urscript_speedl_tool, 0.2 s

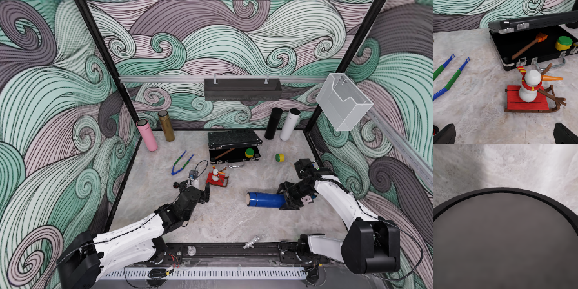R 281 762 317, -43 90 0, 0 -1 -100, 65. L -86 718 384, 20 41 89, 98 -2 -22, 88. Camera 876, 0 76 65, 100 1 0

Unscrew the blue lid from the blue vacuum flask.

speedl(in_tool([0.000, 0.000, 0.000, 0.00, 0.00, 0.00]), a=5) # right
rq_move(127) # right
speedl(in_tool([0.002, 0.003, 0.002, -0.02, 0.01, 0.00]), a=5) # left
rq_move(28) # left
